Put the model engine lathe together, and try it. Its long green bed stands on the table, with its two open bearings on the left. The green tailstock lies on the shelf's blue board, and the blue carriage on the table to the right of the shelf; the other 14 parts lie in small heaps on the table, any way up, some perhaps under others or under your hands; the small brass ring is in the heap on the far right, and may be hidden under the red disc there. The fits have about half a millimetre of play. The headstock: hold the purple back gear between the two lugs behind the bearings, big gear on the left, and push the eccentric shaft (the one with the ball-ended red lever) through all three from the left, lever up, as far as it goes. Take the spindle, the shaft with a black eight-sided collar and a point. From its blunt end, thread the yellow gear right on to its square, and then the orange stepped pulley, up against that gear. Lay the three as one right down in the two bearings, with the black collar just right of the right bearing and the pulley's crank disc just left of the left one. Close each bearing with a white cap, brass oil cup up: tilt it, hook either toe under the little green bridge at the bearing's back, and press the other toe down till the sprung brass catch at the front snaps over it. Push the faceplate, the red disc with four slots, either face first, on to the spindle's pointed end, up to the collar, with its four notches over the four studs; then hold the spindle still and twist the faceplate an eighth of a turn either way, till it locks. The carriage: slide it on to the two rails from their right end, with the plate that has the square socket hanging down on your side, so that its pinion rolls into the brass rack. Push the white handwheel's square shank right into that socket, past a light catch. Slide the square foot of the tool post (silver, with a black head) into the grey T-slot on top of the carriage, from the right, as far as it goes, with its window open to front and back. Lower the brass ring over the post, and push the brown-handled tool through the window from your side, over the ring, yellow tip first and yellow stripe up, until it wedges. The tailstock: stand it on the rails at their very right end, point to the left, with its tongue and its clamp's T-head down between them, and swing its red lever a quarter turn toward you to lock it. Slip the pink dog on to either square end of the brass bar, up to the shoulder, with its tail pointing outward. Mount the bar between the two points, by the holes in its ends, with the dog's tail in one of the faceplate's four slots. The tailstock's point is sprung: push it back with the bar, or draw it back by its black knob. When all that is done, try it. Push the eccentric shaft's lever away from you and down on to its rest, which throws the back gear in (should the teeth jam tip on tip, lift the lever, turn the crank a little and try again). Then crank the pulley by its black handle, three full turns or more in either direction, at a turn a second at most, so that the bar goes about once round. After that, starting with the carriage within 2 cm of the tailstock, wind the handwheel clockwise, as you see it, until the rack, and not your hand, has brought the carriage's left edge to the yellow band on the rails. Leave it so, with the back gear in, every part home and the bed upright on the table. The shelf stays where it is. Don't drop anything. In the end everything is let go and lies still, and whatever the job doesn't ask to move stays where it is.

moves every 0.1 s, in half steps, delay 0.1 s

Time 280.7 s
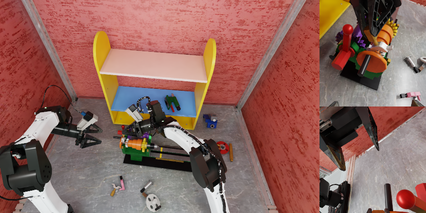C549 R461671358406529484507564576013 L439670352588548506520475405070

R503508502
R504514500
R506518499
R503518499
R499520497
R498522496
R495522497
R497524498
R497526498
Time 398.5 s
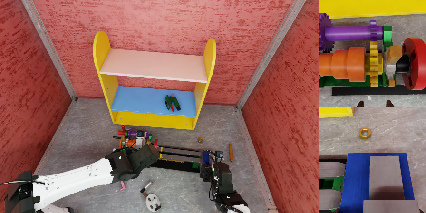C549 R569699333510560580599499488072 L485675338508571570599499489022

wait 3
R497500501
R496500500501498498490
R493500500
R488500500
R486500503502498501490
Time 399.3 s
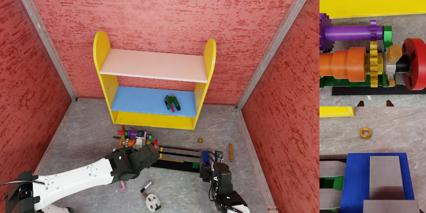C549 R568699333509559580599499489072 L485675338508571570599499489022

R489500502
R488500504501498506490
R482500505501496506490
R482502505500496504490
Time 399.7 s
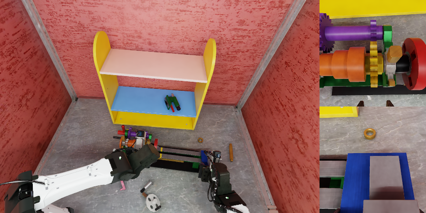C549 R566699333508559581600500490072 L485675338508571570599499489022

R478502505498494506490
R482500503500496504490
R486498503500496504490
R489500502
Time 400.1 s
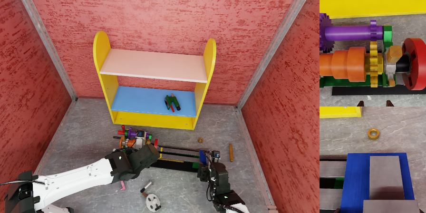C549 R565699334507559581600501491072 L485675338508571570599499489022

R490500501
R490500501
R492500502
R493500500
R494500501
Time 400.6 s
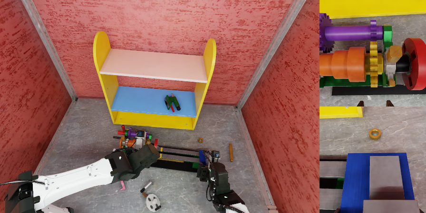C549 R564699334505559581600502492072 L485675338508571570599499489022

R496500500
hold
hold
hold
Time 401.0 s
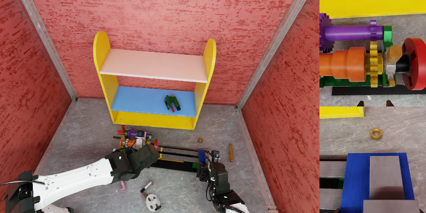C549 R564699334505559581600502492072 L485675338508571570599499489022

R490498501
R482498503
R475498503
R472498503
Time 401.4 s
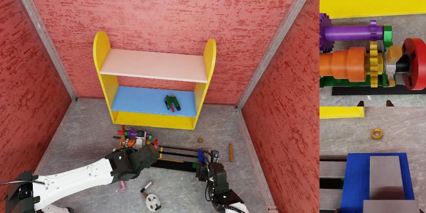C549 R562699334506559581600501492072 L485675338508571570599499489022

R472500503
R472500503
R469500504500500504490
R466500504498500506490
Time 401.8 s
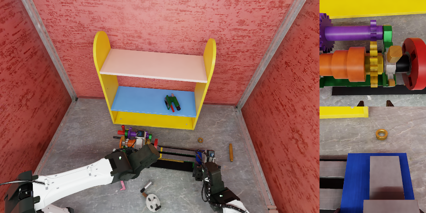C549 R559699334508558581600499491072 L485675338508571570599499489022

R475500503498498506490
R475500503498498506490
R475500503498498506490
R472500503498496506490
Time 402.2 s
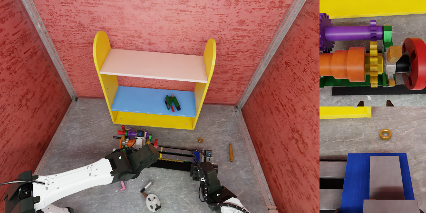C549 R556699335508558581600500490072 L485675338508571570599499489022

R472500503498496506490
R472500503498496506490
R472500503498496506490
R476500504498496506490
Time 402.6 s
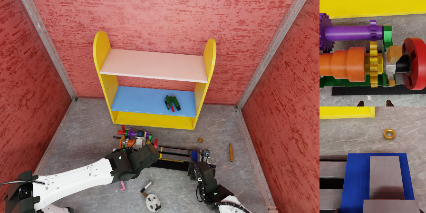C549 R554699335508558581600500490072 L485675338508571570599499489022

R482500503498496506490
R484500502498496506490
R484500502498496506490
R484500502498496506490
